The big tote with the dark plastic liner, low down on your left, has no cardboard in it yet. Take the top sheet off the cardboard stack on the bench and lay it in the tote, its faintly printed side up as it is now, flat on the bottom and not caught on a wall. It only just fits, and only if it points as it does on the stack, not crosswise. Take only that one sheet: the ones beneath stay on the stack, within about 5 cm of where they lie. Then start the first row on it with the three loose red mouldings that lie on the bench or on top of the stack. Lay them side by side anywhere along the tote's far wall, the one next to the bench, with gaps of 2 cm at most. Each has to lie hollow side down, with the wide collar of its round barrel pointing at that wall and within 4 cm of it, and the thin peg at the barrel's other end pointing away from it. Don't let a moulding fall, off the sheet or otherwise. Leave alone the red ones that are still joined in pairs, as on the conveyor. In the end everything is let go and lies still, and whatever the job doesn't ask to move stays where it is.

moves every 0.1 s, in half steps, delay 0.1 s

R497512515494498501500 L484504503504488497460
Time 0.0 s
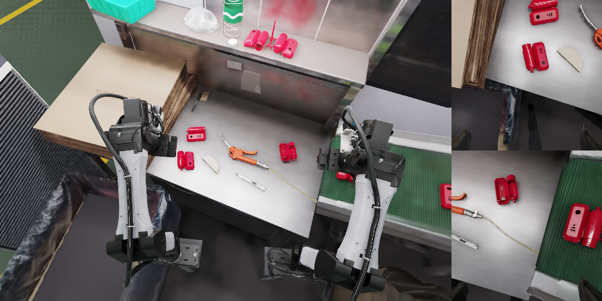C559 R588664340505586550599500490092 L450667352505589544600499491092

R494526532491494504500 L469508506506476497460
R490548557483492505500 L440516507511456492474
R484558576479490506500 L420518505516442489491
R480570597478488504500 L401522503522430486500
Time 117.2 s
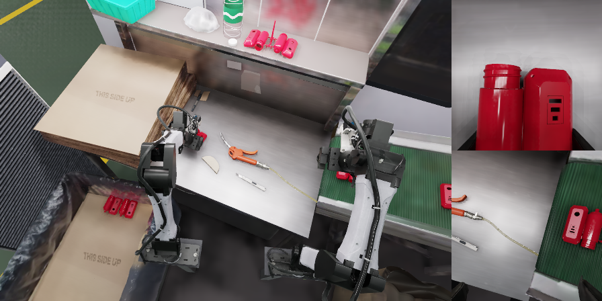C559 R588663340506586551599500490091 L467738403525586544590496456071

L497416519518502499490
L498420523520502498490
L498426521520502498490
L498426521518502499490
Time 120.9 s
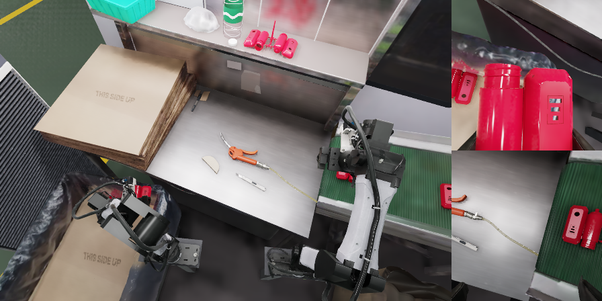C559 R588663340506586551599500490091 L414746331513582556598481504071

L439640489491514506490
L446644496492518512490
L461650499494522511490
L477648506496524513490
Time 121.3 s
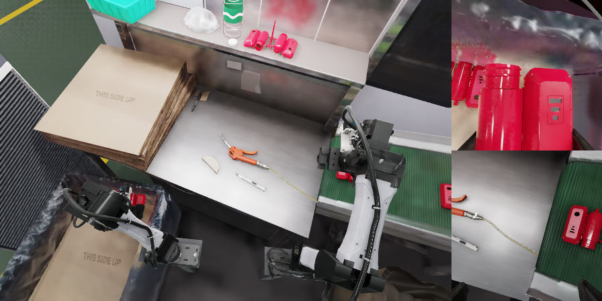C559 R588663340506586551599500490091 L401769332511583554599489497071

L488644512501524514490
L503620514502520512490
L515598515501518506490
L526558507500514500490
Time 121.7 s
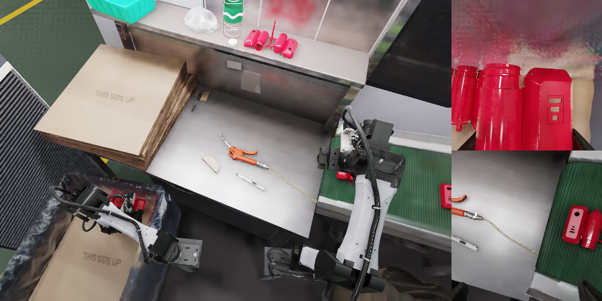C559 R588663340506586551599500490091 L395790335506582556599500488071

L527532503497510496490
L528514499497506496490
L526514499499504494490
L532514496497504493490
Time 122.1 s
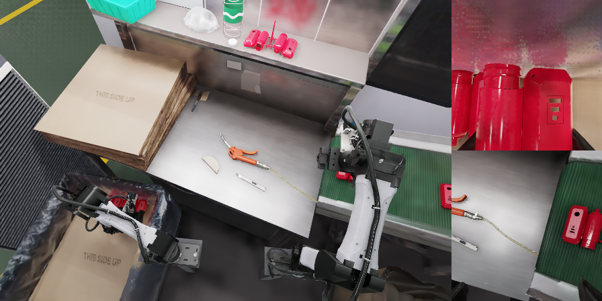C559 R588663340506586551599500490091 L395792337506582556599503485071

L531514494497504493490
L528512495497502494490
L521508494499502494490
L517506495
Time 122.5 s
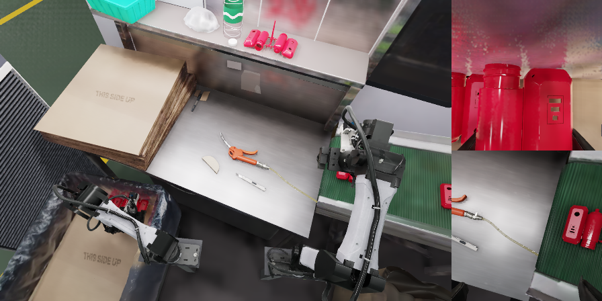C559 R588663340506586551599500490091 L397793337508583556599501484071

L511502496
L507500497
L506500499
hold
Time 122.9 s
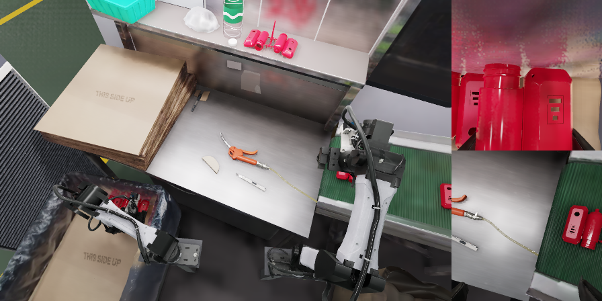C559 R588663340506586551599500490091 L398794336509583555599500484071

hold
hold
hold
hold
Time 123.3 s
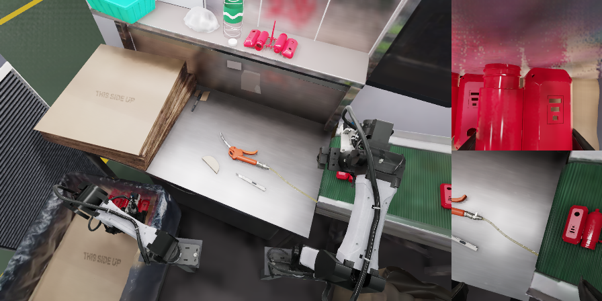C559 R588663340506586551599500490091 L398793336509582556599500484071

hold
L501506496
L502510491
L501520494
L496526499
L492528500
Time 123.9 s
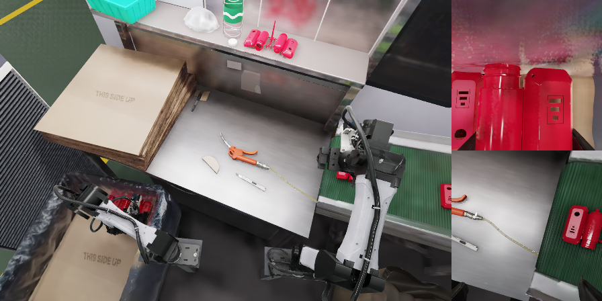C559 R588663340506586551599500490091 L401797335512583555598497483071

L484526503
L475520509501498508490
L475518509503498507490
L477516508501498506490
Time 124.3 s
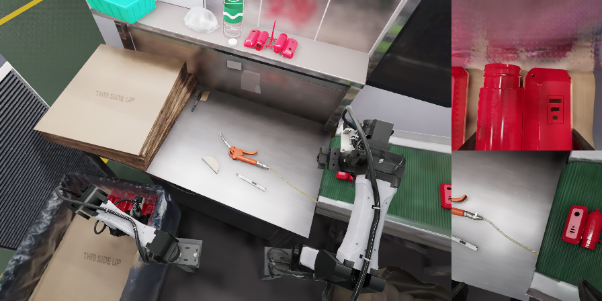C559 R588663340506586551599500490091 L402801334512583555598497483071

L477514508
L474510511501498506490
L472508512501498506490
L473508509501498506490
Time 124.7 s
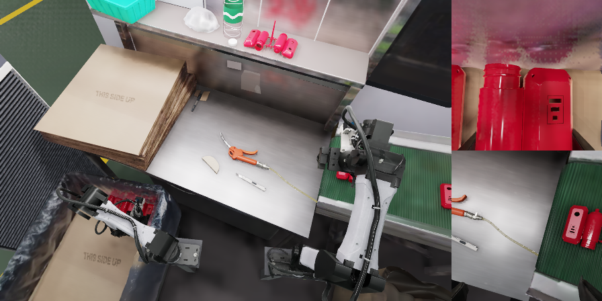C559 R588663340506586551599500490091 L401804335513583555598497483071

L475508509501498506490
L477506508
L477504508501498506490
L477502508501498506490
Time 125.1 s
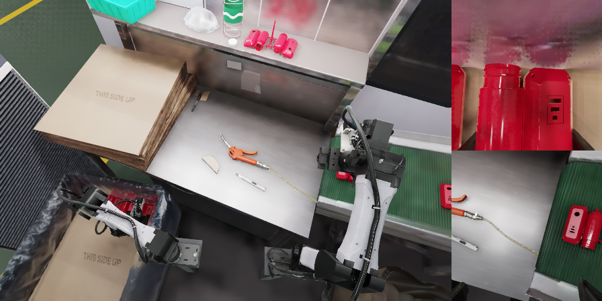C559 R588663340506586551599500490091 L401805335512583555598497483071

L477502508501496506490
L477500506501496506490
L479500506
L479500506
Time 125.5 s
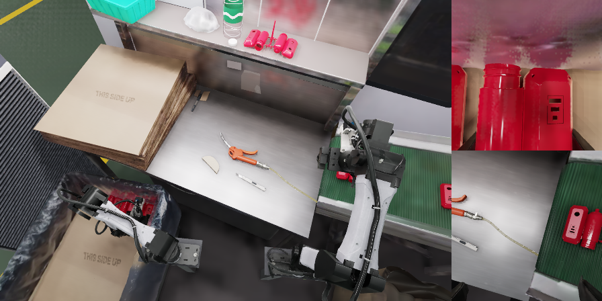C559 R588663340506586551599500490091 L401805335512583555598497483071

L479500506
L483500505501498504514
L488500502500498502512
L492498501498498500507
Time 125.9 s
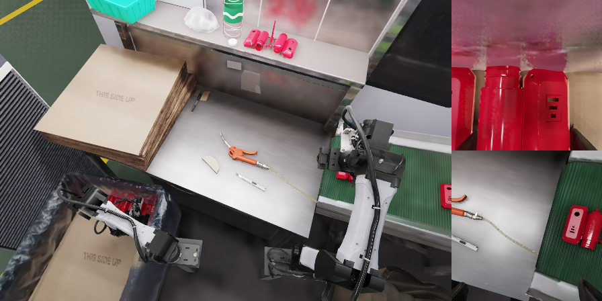C559 R588663340506586551599500490091 L398805336510582556599499483083

L496498501
L494494501
L493492503
L491490504
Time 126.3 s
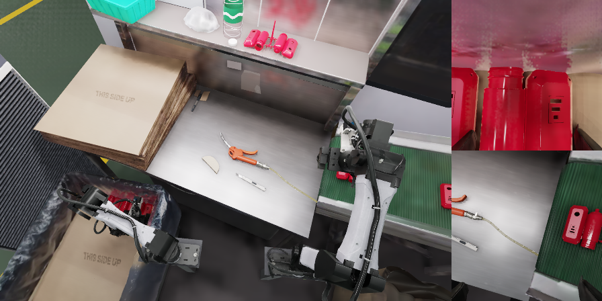C559 R588663340506586551599500490091 L399805336511582556599498484083

L489488504
L489488504
L487486505
L484484503
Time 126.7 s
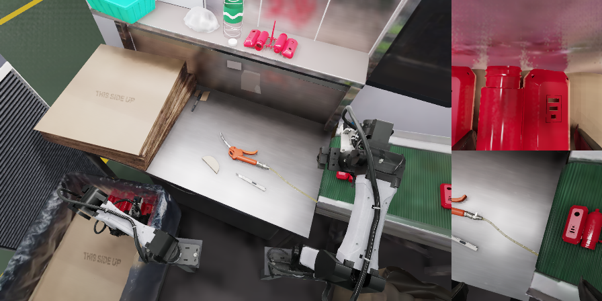C559 R588663340506586551599500490091 L399805336511583555599497484083

L482482503
L478478502501502506500
L474474501501502508500
L471468499501502508500
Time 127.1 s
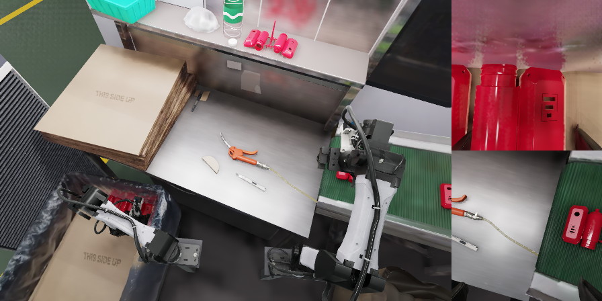C559 R588663340506586551599500490091 L400805336513583555599495484083

L470462493502502510500
L471456485504502509500
L474454479504502509500
L481452473501504508500
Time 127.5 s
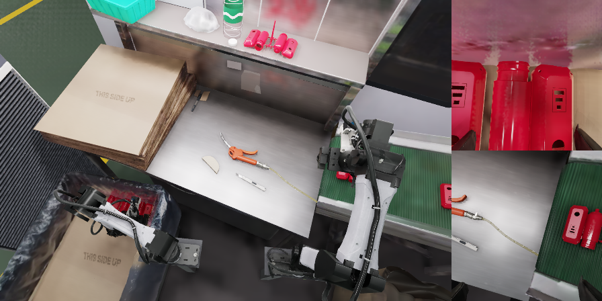C559 R588663340506586551599500490091 L396802334510583555599498485083

L487452472501504506500
L484450470503506506500
L482450469503504507500
L484460481506506509500
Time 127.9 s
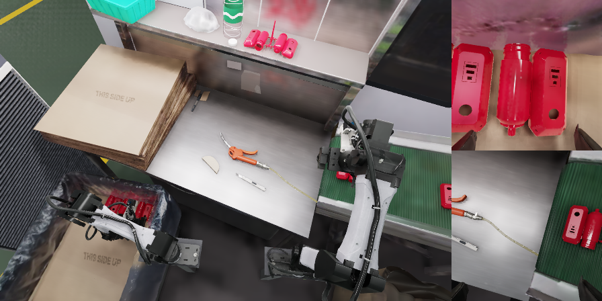C559 R588663340506586551599500490091 L395797328511584554599497486083

L489470494505506507500
L496476501505506505500
L494478503505504505500
L494478503505504505500
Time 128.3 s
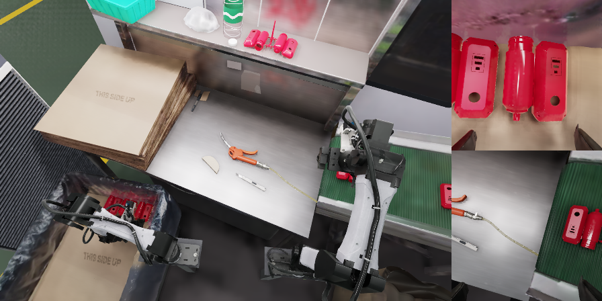C559 R588663340506586551599500490091 L394796327510583554599498485083

L494478503
L493482503
L494488501
L502496500
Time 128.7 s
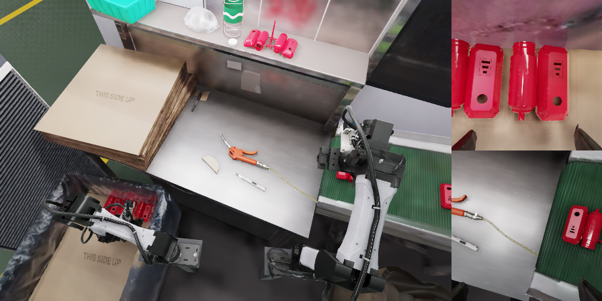C559 R588663340506586551599500490091 L393793327509583556599501483083

hold
hold
hold
hold
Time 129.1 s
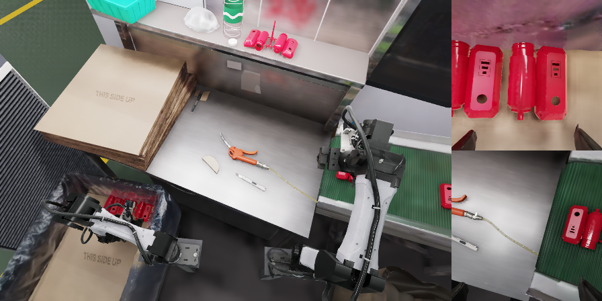C559 R588663340506586551599500490091 L394793327509582556599501483083

L505480503499496494500
L511458506496494489500
L519424513494490481500
L522400518494486477500
L529380525494484477500
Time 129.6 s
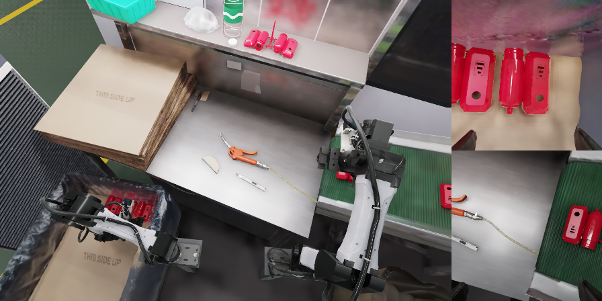C559 R588663340506586551599500490091 L398782327517583553598488487083

L533368526491480475500
L538362527492478477500
L538362527490478480500
L542362527491480483500
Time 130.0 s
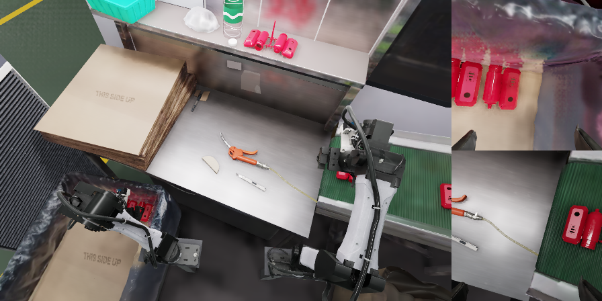C559 R588663340506586551599500490091 L405757330524583551597475495083

L542364527491480487500
L538364529493482493500
L535364532492484500500
L531362537493488505500
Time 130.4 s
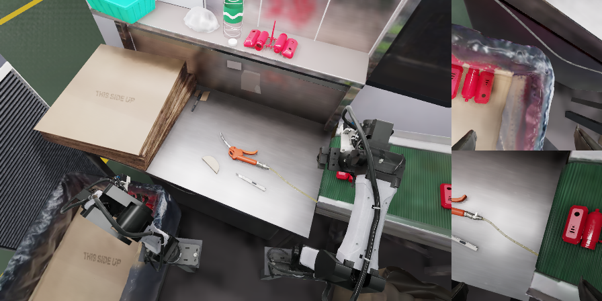C559 R588663340506586551599500490091 L416733333527583549595467502083

L531362537492490510500
L538364538488494514500
L540366539487496519500
L545370542488500523500
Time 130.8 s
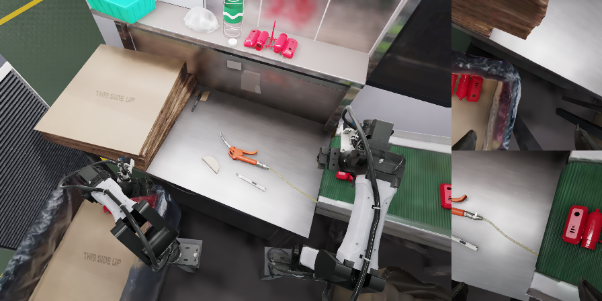C559 R588663340506586551599500490091 L427709339526585546596471500083

L547374542489500527500
L549374542491500530500
L549374542494500532500
L547378542500498533500
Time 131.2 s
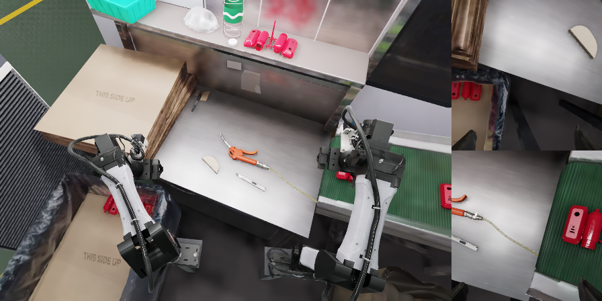C559 R588663340506586551599500490091 L440686345520589541598482491083

L543386543504494530500
L530412539503490526500
L519430537504488522500
L501462528501486516500
